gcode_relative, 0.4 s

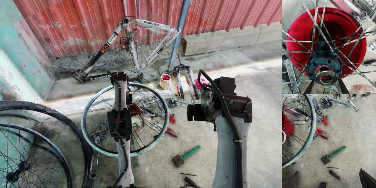R 279 -180 423, 48 0 -87, -3 -100 -1, 92. L 476 191 226, 7 1 -100, 6 -100 -1, 31. Camera -64 49 924, 68 4 -73, 3 -100 -3

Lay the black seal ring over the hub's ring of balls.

T2 G91 G1 X0.3 Y-0.3 Z-4.2 A-0.1 B0.6 C0.0 S28.9
